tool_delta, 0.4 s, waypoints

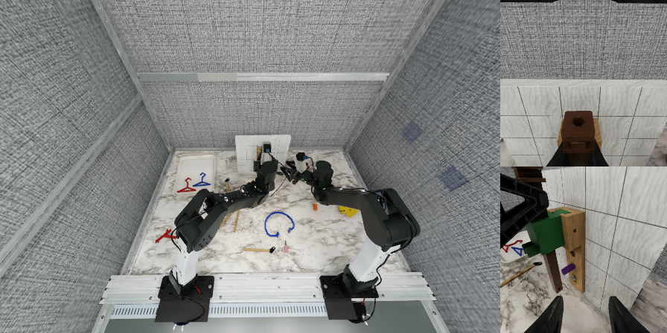R 171 622 522, -71 16 68, 69 0 72, 45. L 64 548 540, -2 0 100, 100 -1 2, 17. Camera 796, 0 77 64, 100 0 0

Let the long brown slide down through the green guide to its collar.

R500500500500500500501 L500499488501501499499
